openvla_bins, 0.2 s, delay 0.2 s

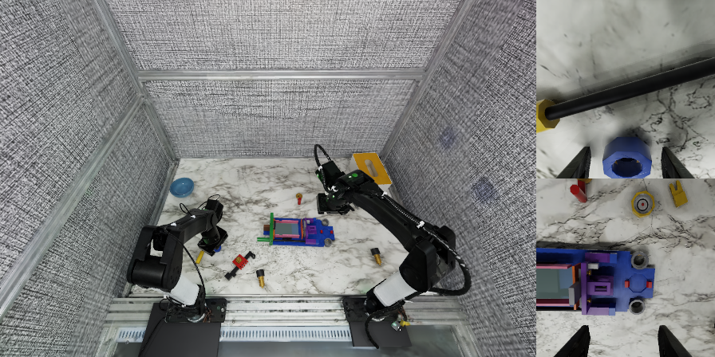R 222 116 831, 1 41 91, 100 0 -1, 53. L -212 284 914, 1 64 77, 52 -66 54, 53. Camera 897, -1 -64 -77

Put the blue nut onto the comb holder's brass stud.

128 128 128 128 128 128 145 128 128 128 129 128 129 73
